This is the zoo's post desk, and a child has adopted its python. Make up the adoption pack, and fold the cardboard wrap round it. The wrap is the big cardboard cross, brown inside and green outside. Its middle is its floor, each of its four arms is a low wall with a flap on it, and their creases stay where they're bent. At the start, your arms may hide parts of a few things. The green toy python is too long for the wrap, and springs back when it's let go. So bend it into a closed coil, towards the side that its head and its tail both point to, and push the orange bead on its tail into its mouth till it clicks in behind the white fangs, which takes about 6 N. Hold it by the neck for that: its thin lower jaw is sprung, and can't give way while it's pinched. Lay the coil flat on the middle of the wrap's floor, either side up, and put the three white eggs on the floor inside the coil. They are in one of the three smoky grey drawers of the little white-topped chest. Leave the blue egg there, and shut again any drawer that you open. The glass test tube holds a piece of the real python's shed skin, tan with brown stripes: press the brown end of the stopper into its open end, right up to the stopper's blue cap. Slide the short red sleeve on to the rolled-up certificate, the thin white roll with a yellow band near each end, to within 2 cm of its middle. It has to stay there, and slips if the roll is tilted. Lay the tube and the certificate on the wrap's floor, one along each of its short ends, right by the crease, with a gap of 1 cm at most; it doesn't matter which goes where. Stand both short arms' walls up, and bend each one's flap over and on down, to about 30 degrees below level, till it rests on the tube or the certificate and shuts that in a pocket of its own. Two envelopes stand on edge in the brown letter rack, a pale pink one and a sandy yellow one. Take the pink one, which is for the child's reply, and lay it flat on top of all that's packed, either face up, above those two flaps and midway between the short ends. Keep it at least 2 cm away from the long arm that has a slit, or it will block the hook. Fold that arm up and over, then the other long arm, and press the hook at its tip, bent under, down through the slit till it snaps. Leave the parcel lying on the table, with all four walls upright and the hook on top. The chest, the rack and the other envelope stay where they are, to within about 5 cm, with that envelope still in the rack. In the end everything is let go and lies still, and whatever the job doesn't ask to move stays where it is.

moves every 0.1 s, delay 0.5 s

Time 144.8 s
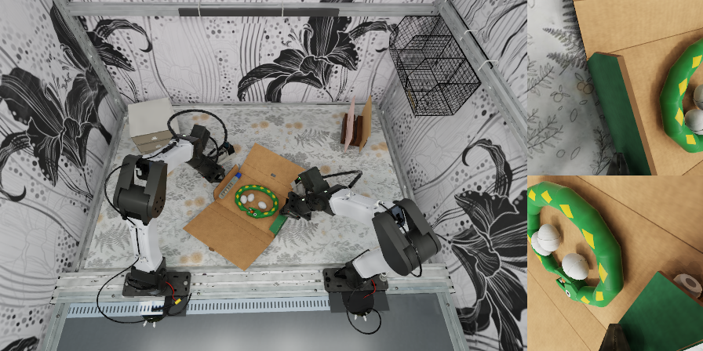C560 R522728345437577505576563486000 L472729376550586498560464429000

R501501498 L498500503
R501501498 L498500503
R501501498 L498500503
R501501498 L499500503
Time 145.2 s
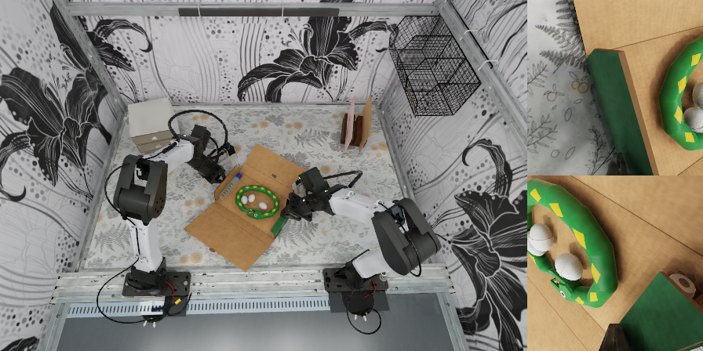C560 R523729344438578503577562484000 L472729375550586497560463429000

R501501498 L499500502
L500500502
R500501498 L500499502
R500501499
L500499502
hold
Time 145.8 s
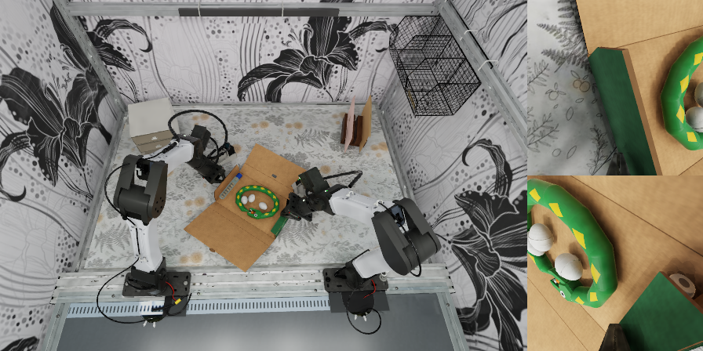C560 R523729344438579503577561484000 L472729375550587498560463429000

R499500499
R497498500501499500500
R495495502502499501500
R492492505503499502500
R488487508504498503500
R485482511506498504500
R484471512511498507500
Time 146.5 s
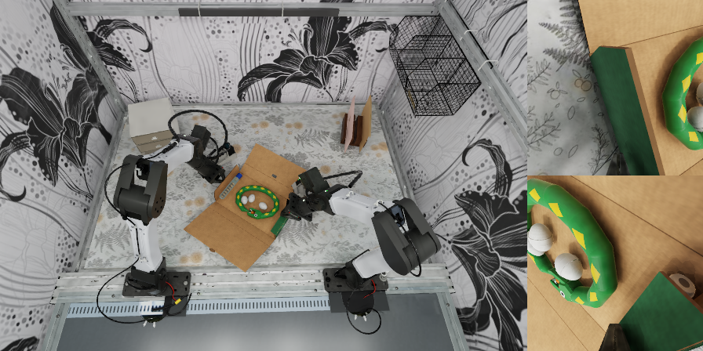C560 R523729344438579503577561484000 L472729375549587498561464429000

R484460514515498510500
R494457509519500513500
R503456506522502515500
R513465499522504514500
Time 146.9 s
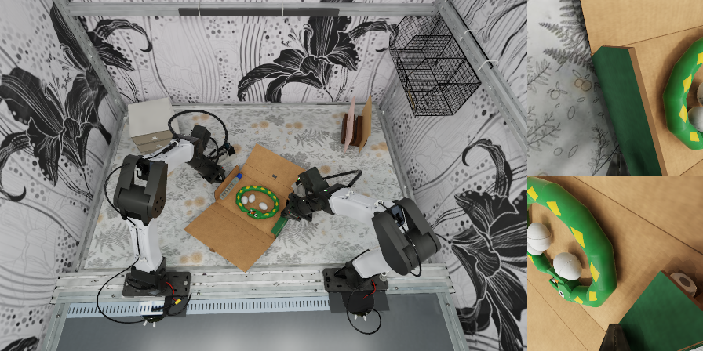C560 R523729344440580502578560484000 L472729375549587498561464429000

R518470498521506514500
R516480500518506511500
R514489502514505509500
R503500509506503505500 L498499501
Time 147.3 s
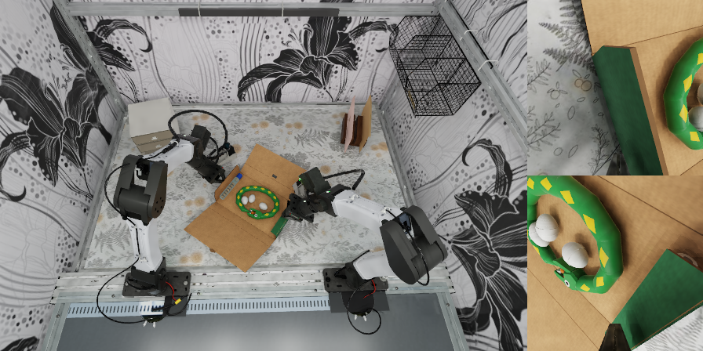C560 R524725341439579505578561487000 L472729376549587498561464429000

R495507515499501502500 L496499503501499499500
R485502521499498502500 L496493503503499499500
R479496527501496503500 L496488502504498499500
R473482536508496507500 L498482499505498498500
